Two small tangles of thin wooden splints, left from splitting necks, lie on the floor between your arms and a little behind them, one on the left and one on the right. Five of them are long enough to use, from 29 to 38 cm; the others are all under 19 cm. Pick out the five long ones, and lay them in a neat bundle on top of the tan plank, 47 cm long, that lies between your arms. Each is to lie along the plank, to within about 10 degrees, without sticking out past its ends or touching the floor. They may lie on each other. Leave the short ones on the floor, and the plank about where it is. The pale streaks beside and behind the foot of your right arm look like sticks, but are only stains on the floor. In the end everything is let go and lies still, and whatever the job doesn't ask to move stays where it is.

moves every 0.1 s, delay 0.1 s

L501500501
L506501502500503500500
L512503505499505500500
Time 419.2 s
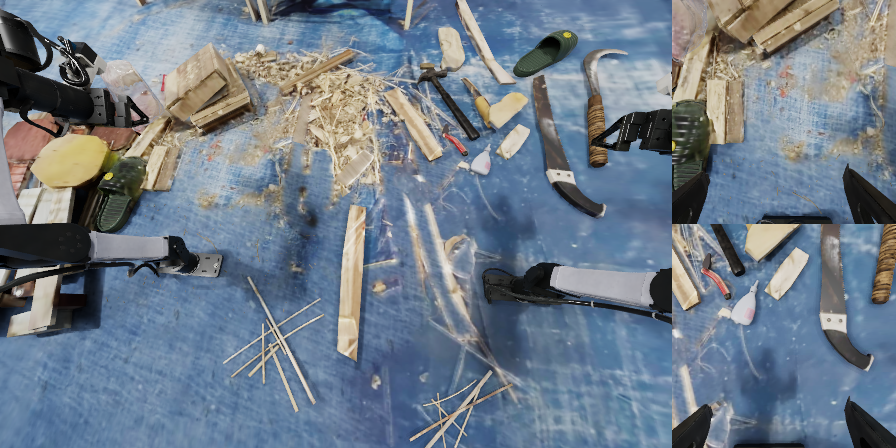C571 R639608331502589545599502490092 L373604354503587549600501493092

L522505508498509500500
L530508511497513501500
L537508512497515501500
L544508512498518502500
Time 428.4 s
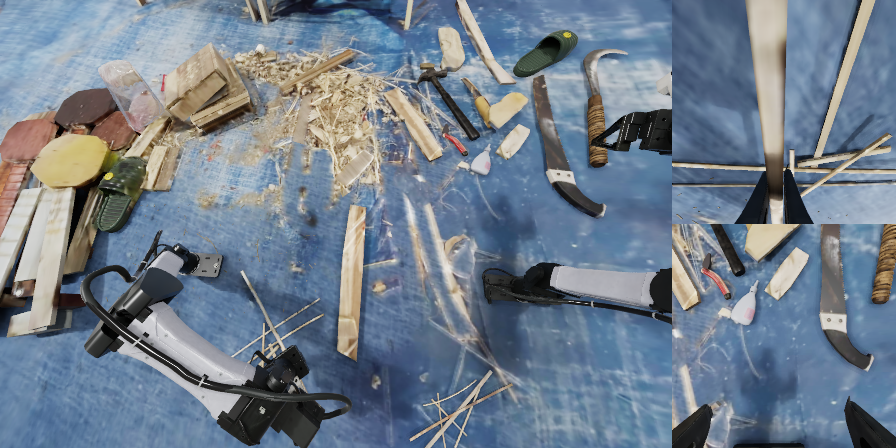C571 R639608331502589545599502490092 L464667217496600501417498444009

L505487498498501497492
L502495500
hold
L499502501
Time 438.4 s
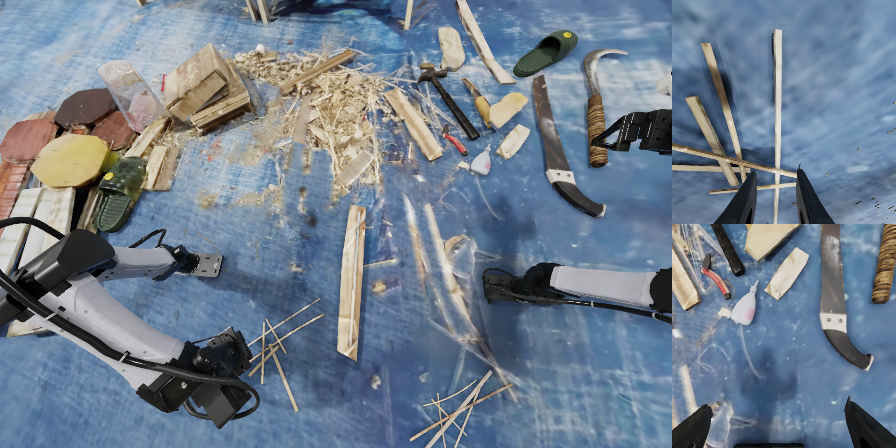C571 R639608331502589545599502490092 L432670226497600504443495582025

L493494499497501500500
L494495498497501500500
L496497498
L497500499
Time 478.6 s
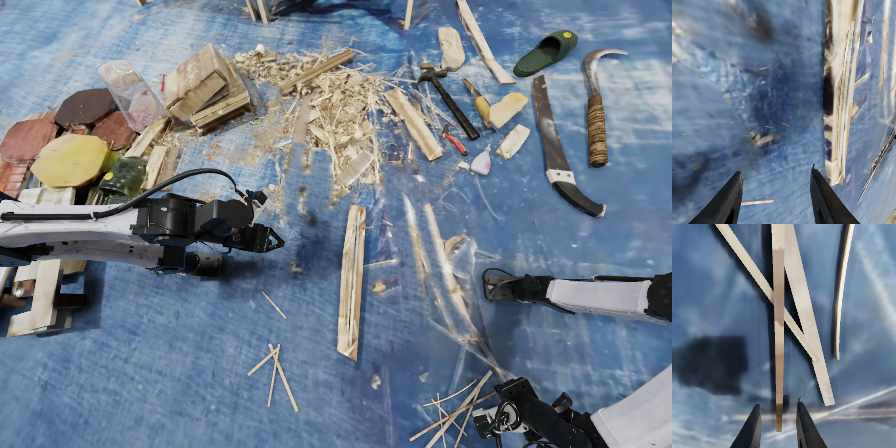C571 R594677200501600501462499592022 L454650291556583506582447479045

R500506501
R500507500
R500508501
R500506501
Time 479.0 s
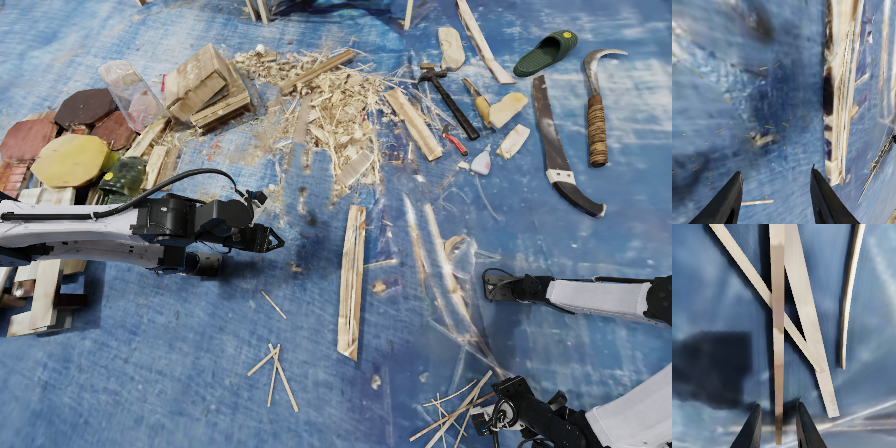C571 R594679200501600501462499592022 L454650291556583506582447479045

R500503501
hold
hold
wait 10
R501502500500500500478
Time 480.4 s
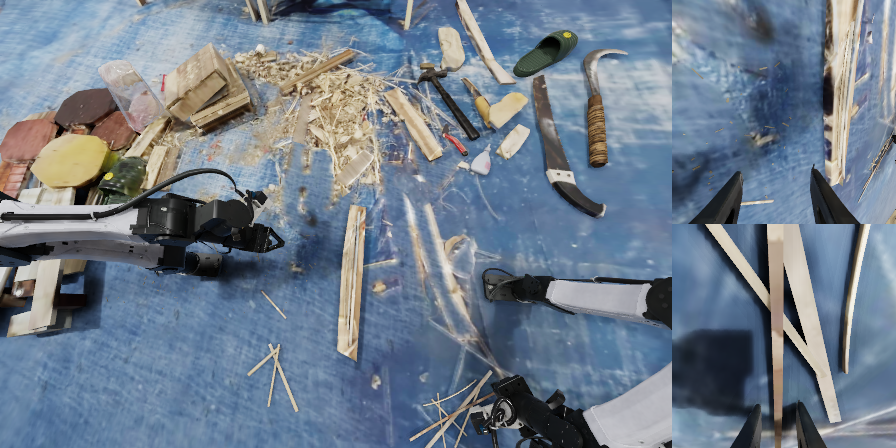C571 R594680200501600501462499592022 L454650291556583506582447479045

R501502500500500500478
R501501502501500499494
R501501503501500499495
R501502502501500499495
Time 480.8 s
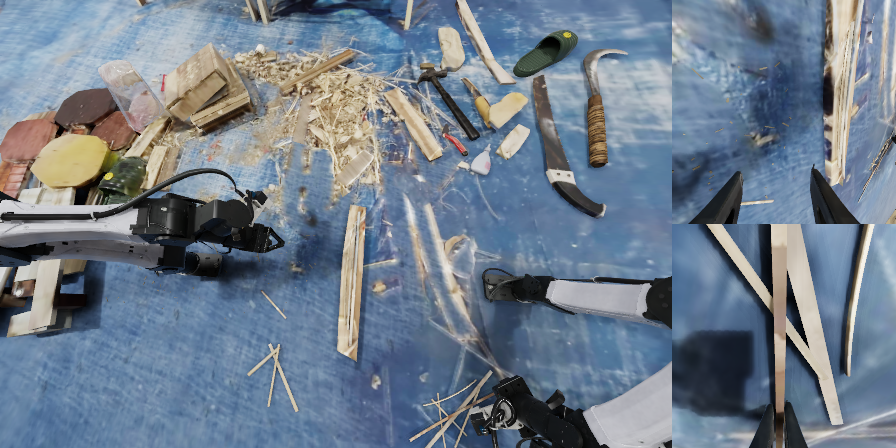C571 R594680199500600500462500592006 L454650291556583506582447479045

R499494496499500500495
R497486491497500501495
R496476489496500502495
R494466486495500502495
R493458489495501502495
R493454494496502502495
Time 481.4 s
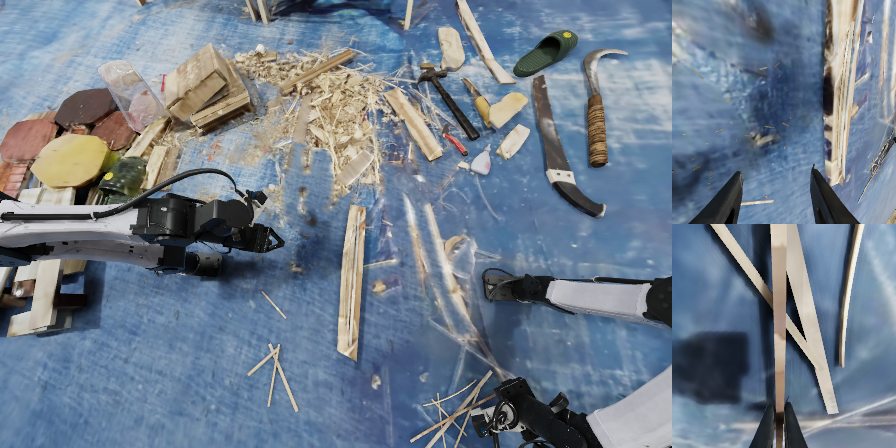C571 R594677199501600502462499592006 L454650291556583506582447479045

R494456499497503501495
R492460502497505501495
R492470499496505502495
R493477495495503502495
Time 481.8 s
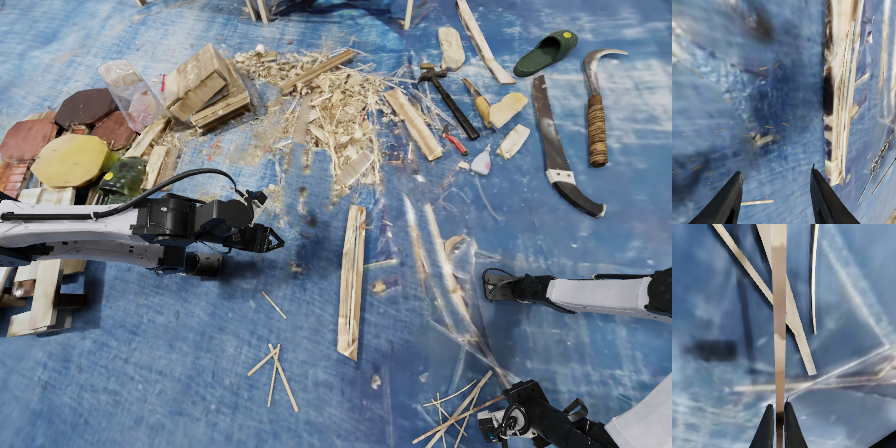C571 R594669202503600505463496593006 L454650291556583506582447479045

R494481493495502502495
R495482494495502502495
R495483493495502502495
R495483494495502502495
